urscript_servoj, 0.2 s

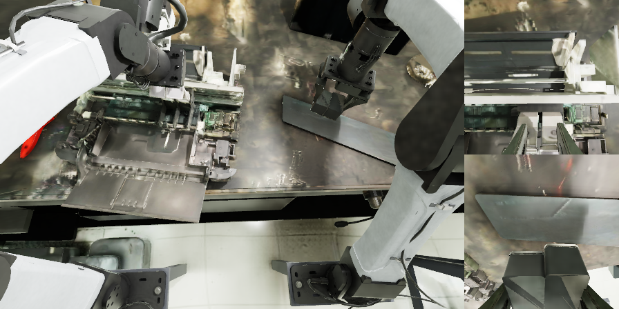R joints -5 123 109 -84 -6 18, 380 -247 112, -13 11 -98, -40 -92 -5, 64. L joints -18 98 81 -41 -5 -8, 420 111 172, 53 -8 -85, -15 -99 0, 32. Camera 66 -4 568, 38 -2 -92, -4 -100 1
servoj([-0.0904, 2.1427, 1.9028, -1.4743, -0.1017, 0.3098]) # right
rq_move(79) # right
servoj([-0.3095, 1.7101, 1.4196, -0.7214, -0.0856, -0.1342]) # left
rq_move(167) # left

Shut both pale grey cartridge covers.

servoj([-0.1135, 2.2234, 1.9108, -1.4334, -0.0668, 0.3364]) # right
rq_move(90) # right
servoj([-0.3096, 1.7019, 1.4174, -0.7186, -0.0912, -0.1289]) # left
rq_move(169) # left
